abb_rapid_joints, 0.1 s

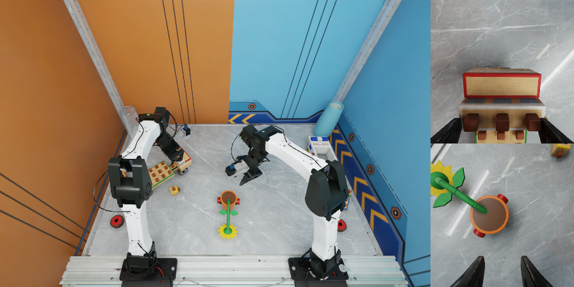R joints 31 115 102 -74 -29 -90, 296 -33 140, -21 43 -88, 86 51 5, 41. L joints -4 119 110 -71 11 47, 436 247 136, 16 -20 -97, -78 -63 0, 85. Camera -135 58 871, 65 1 -76, 0 -100 -1
T_ROB_R: MoveAbsJ [30.8,114.9,101.8,-74.3,-29.0,-89.7], vmax, fine, tool0;
T_ROB_R: g_MoveTo 40.9;
T_ROB_L: MoveAbsJ [-3.8,118.6,109.9,-71.5,10.9,46.7], vmax, fine, tool0;
T_ROB_L: g_MoveTo 84.8;

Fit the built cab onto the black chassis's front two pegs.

T_ROB_R: g_MoveTo 40.8;
T_ROB_L: MoveAbsJ [-3.3,118.2,113.3,-75.6,11.0,47.3], vmax, fine, tool0;
T_ROB_L: g_MoveTo 84.3;
